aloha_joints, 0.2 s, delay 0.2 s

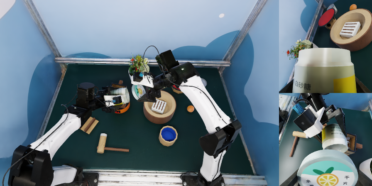R joints 30 110 122 -72 -40 -57, 334 12 303, 3 75 -66, 99 8 13, 82. L joints -13 78 50 -2 35 62, 362 122 210, 56 -71 -42, -74 -21 -64, 82. Camera -80 7 901, 56 1 -83, 3 -100 1
[-0.220, 1.357, 0.874, -0.038, 0.610, 1.090, 0.87, 0.519, 1.921, 2.128, -1.248, -0.692, -1.002, 0.87]

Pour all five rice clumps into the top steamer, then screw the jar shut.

[-0.227, 1.314, 0.694, 0.402, 0.740, 0.854, 0.44, 0.554, 1.998, 2.191, -1.237, -0.704, -0.970, 0.43]
